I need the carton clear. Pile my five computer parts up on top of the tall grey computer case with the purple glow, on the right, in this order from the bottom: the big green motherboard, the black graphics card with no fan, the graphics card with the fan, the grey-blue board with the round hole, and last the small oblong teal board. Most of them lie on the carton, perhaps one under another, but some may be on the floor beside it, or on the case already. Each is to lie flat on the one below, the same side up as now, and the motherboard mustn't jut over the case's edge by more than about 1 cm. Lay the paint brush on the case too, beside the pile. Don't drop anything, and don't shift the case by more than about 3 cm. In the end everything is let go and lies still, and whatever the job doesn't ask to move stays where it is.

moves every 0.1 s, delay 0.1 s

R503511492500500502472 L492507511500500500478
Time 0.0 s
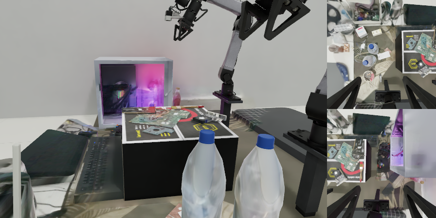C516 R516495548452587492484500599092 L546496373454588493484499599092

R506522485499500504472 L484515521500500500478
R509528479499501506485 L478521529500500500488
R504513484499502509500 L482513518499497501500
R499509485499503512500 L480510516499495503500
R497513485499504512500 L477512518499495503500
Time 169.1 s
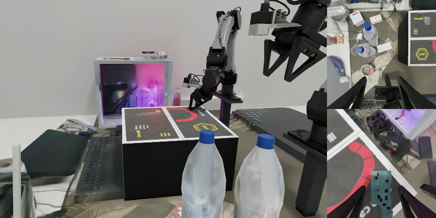C516 R535571502452583529552500585071 L562517374460591495485499599069

R500504498
R500504498
R501504498
R501504498
R501504499
R502504499500500498460
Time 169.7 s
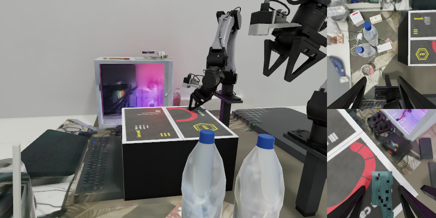C516 R535571502451582529551500586071 L562517374460591495485499599069

R502504499500500498460
R503503500500501497460
R504503500500501497460
R504503500500501497460
R504503500500501497460
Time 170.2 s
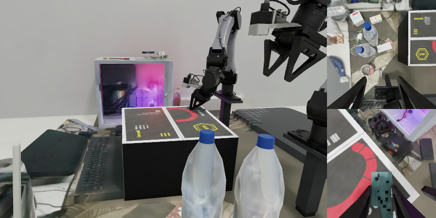C516 R534571502450582529551501586044 L562517374460591495485499599069

R504503500500501497490
R504503500500501497490
R504503501500501497490
R504503500500501497490
R504503500500501497490
R504503500500501497490
R504503500500501497490
R504503501500501497490
R504492500500501497490
R504481500500501497490
R504470500500501497490
R503460501
R495445516
R489434533
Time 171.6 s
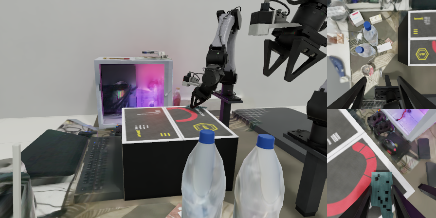C516 R535564502453584528551500586044 L562517374460591495485499599069

R486429547501500502490
R484430555503500502490
R487434556505498501490
R487434556505498500490
R487432554505497501490
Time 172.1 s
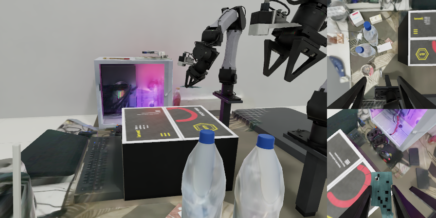C516 R528544519452583528554502584044 L562517374460591495485499599069

R487431553504497501490
R489433553504496501490
R490435553503496501490
R490436553503495501490
R490437551502494501490
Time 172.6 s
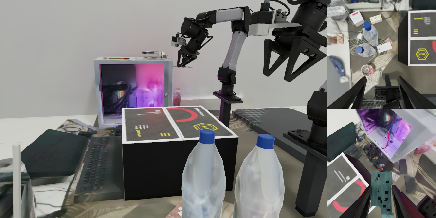C516 R519522540451581532556501583044 L562517374460591495485499599069

R487438551502494502490
R486440550501493502490
R482445549501493502490
R479451548501493502490
R479462541501492502490
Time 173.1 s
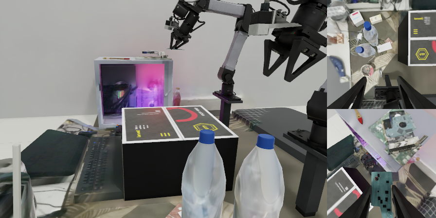C516 R510503563451580534557500582044 L562517374460591495485499599069

R480468534501492503490
R480470529501493504490
R486473519500494505490
R484476520500496506490
R481479523500496506490
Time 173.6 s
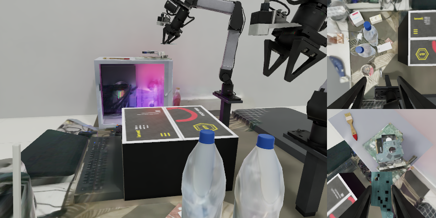C516 R502499576452582532553499585044 L562517374460591495485499599069

R474480529501498507490
R478480523501498508490
R476479522501498509490
R472477525502498511490
R466476532502499512490
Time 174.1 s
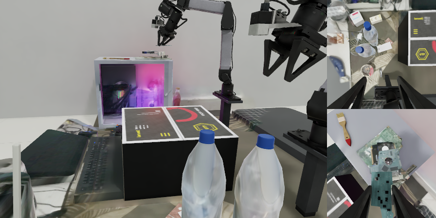C516 R493501586454583530552498585044 L562517374460591495485499599069

R474477524502499511490
R476482521502499509490
R478484519501499509490
R478484520501499509490
R484489515501500507490
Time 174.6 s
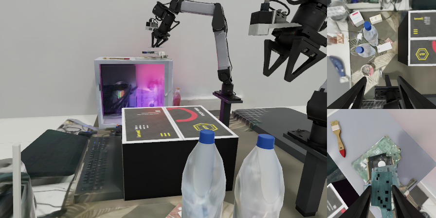C516 R485506595454584530552498585044 L562517374460591495485499599069

R490490509501499506490
R493488504501499506490
R494486504501500507490
R495489504500500506490
R495492503500500505490
